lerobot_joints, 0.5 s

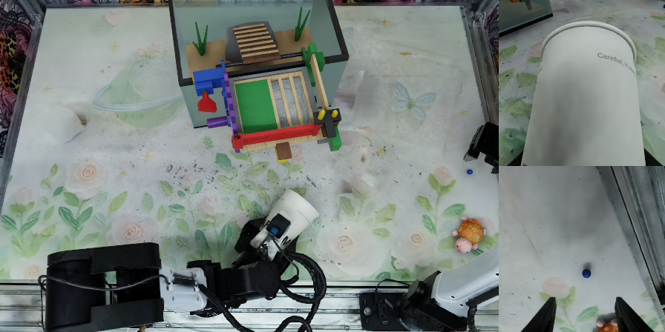R joints -29 106 77 -61 0 0, 295 -469 62, 1 0 -100, -49 -87 -1, 57. L joints -81 107 29 42 -38 -23, 160 -48 19, 71 -53 -46, -61 -79 -1, 68. Camera -1 3 844, 34 2 -94, 1 -100 -2
{"right_j1.pos": -29.4, "right_j2.pos": 105.6, "right_j3.pos": 76.7, "right_j4.pos": -61.0, "right_j5.pos": -0.1, "right_j6.pos": 0.1, "right_grip.pos": 60, "left_j1.pos": -81.4, "left_j2.pos": 106.5, "left_j3.pos": 28.9, "left_j4.pos": 42.2, "left_j5.pos": -38.4, "left_j6.pos": -22.9, "left_grip.pos": 72}

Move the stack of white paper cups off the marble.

{"right_j1.pos": -29.4, "right_j2.pos": 105.6, "right_j3.pos": 76.7, "right_j4.pos": -61.0, "right_j5.pos": -0.1, "right_j6.pos": 0.1, "right_grip.pos": 59, "left_j1.pos": -81.8, "left_j2.pos": 105.1, "left_j3.pos": 29.3, "left_j4.pos": 39.3, "left_j5.pos": -37.0, "left_j6.pos": -24.6, "left_grip.pos": 72}
